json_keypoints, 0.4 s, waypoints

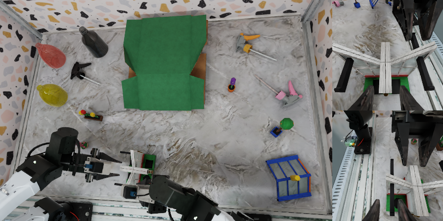R 98 -4 127, 6 84 -54, 100 -7 1, 27. L 159 82 111, -9 -85 -53, -99 12 -1, 36. Camera 146 -210 844, 27 18 -95, 4 -98 -17
{"right": {"points": [91.0, -104.6, 191.4, 74.7, -2.0, 126.8, 121.8, -5.2, 127.1]}, "left": {"points": [170.2, 183.1, 173.9, 131.1, 84.9, 110.5, 187.0, 78.4, 111.1]}}

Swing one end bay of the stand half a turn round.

{"right": {"points": [94.5, -92.2, 185.4, 80.8, 11.5, 122.0, 127.2, 7.1, 122.0]}, "left": {"points": [169.7, 171.9, 161.8, 132.8, 73.3, 97.8, 188.2, 68.3, 97.8]}}
